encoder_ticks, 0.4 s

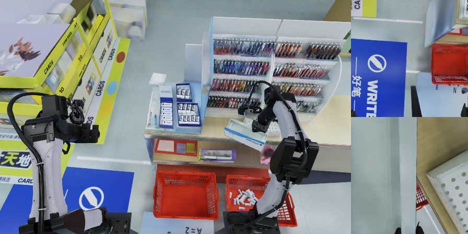R joints -10 114 104 -77 -5 -68, 388 -365 137, 8 9 -99, 84 -53 2, 11. L joints 11 78 97 -84 6 12, 277 350 297, 44 -1 -90, -2 -100 0, 92. Camera -94 16 955, 56 -1 -83, -1 -100 0
1929,3341,3227,1176,1987,1277,11,2178,2940,3157,1090,2119,2182,92

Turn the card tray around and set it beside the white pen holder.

1835,3287,3149,1223,2021,1266,9,2178,2940,3157,1090,2119,2182,92
